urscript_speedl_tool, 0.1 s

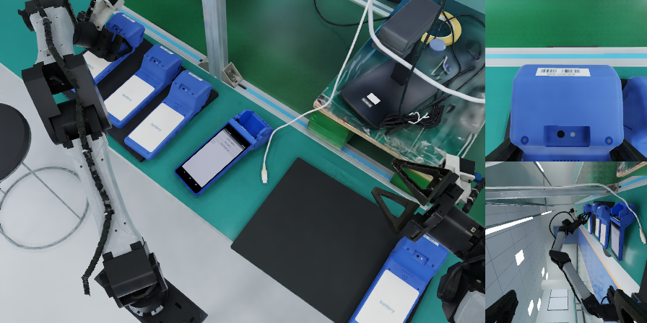R 227 580 279, -72 0 69, -2 100 -2, 93. L -305 745 734, 39 75 54, 79 3 -61, 80. Camera 811, 0 88 48, 100 0 0

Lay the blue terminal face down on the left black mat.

speedl(in_tool([0.000, 0.000, 0.000, 0.00, 0.00, 0.00]), a=5) # right
rq_move(1) # right
speedl(in_tool([-0.003, 0.001, -0.003, 0.00, 0.00, 0.00]), a=5) # left
rq_move(78) # left
